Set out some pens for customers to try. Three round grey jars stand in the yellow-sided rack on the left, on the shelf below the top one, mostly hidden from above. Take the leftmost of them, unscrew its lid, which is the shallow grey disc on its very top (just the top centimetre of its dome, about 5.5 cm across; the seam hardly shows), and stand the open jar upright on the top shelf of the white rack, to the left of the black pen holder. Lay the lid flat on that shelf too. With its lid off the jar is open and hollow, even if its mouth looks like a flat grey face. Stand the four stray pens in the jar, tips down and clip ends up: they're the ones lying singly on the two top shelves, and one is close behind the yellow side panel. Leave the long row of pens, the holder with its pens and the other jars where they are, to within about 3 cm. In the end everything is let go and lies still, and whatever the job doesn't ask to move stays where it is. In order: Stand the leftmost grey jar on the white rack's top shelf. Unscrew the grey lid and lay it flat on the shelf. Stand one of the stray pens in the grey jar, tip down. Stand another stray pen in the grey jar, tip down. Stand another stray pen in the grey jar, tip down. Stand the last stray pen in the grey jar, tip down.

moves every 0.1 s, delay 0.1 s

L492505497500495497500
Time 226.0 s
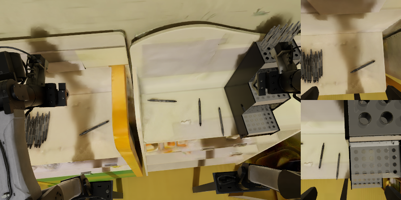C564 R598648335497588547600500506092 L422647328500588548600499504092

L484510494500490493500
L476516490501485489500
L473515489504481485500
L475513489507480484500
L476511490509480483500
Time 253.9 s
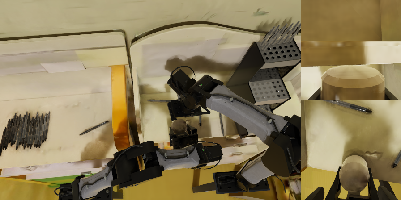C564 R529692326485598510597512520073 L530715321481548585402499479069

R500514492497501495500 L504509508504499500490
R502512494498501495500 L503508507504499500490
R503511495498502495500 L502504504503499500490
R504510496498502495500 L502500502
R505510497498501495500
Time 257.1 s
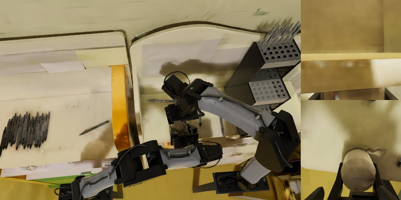C564 R529699324492600505598507519073 L531717323480545587403499478069

R507517493496500493500
R507516493496500494500
R507516493496500494500
R507515493496500494500
R507515494496500494500
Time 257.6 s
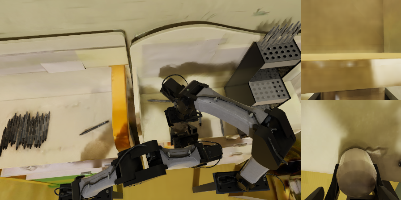C564 R529703322495600501598505519073 L531717323480545587403499478069

R507514494496500494500
R506511494497500495500
R506508494497500495500
R506506495498500496500
R506506495498500496500
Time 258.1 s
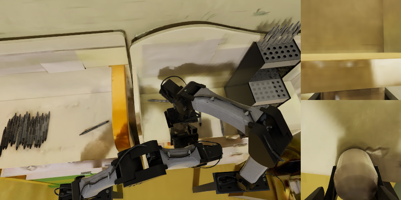C564 R530706322497600499598503519073 L531717323480545587403499478069

R506506495498500496500
R506506495498500496500
R506506495498500496500
R505505496498500496500
R504503497498500497500
R504501497
R504500497
R504499498
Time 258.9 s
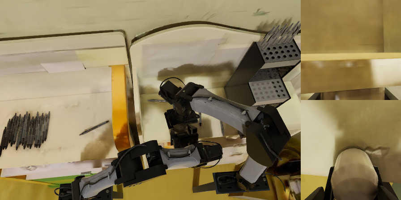C564 R530707321499600498598501520073 L531717323480545587403499478069

R503499497
R503499497
R503499497
R504499498
R504499498
R503499497
R503499497
R503499498
R503499497
R503499497
R504499498
R503499498
R504499498
R506497497499501499500
R508496497500502499500
R508496497
R506495498
R504493500
R504493500
R504493500
R504493500
R504493500
R504493500
R503493499
R503493499
R502493499
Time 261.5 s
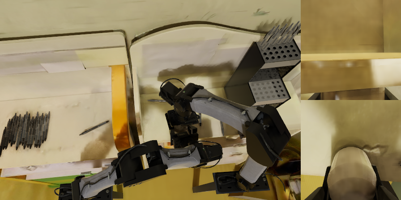C564 R531708321501600498598500519073 L531717323480545587403499478069

R502494499
R501495499
R501495499
R501495500
R501495500
R501495500
R501495500
R501495500
R501495500
R501497500
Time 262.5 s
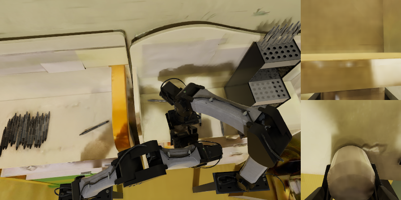C564 R532707320500600498598500519073 L531717323480545587403499478069

hold
hold
hold
R500500500500500500495
R500500500500500500495
R500500500500500500490
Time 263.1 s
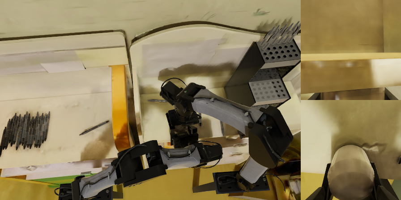C564 R532707320500600498598500519069 L531717323480545587403499478069

R500500500500500500490
R500500500500500500490
R500500500500500500490
R500500500500500501490
R500500500500500501490
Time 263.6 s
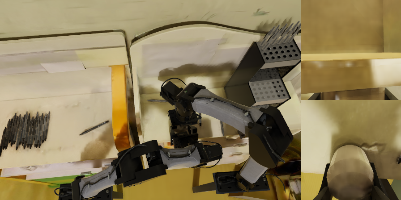C564 R532707320501600498598500519056 L531717323480545587403499478069

R499500500500500501495
R499500500500500501495
R499500500500500501495
R500499500500500500505
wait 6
R499499500499484501500
R499499500499467501500
